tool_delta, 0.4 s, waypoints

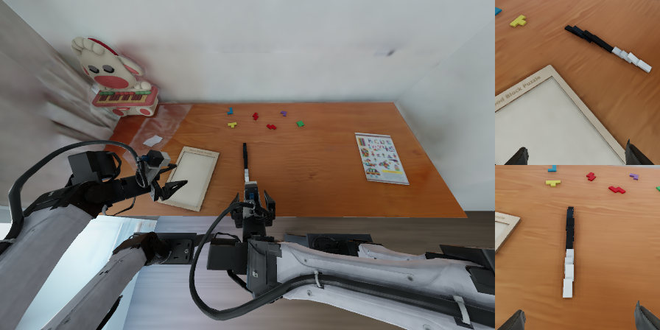R 10 437 96, -3 49 87, 100 -5 6, 79. L -236 432 166, 64 58 50, 63 -1 -78, 70. Camera 564, -1 91 42, 100 1 0

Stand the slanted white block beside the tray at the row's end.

R502493480504493504501 L500500500500500500500
